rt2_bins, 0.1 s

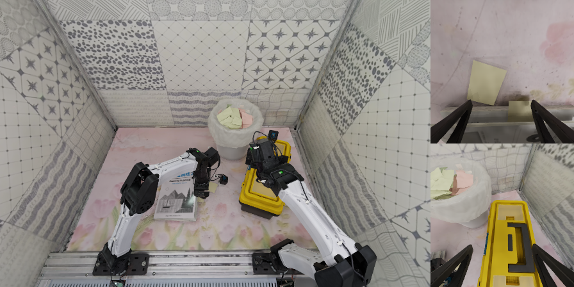R 327 -263 273, 77 -27 -58, -32 -95 2, 93. L 309 -9 34, -4 -8 -100, -100 6 3, 94. Camera -113 -58 887, 63 0 -77, -1 -100 0

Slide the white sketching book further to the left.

0 128 128 128 128 128 128 0 128 134 131 128 126 127 0
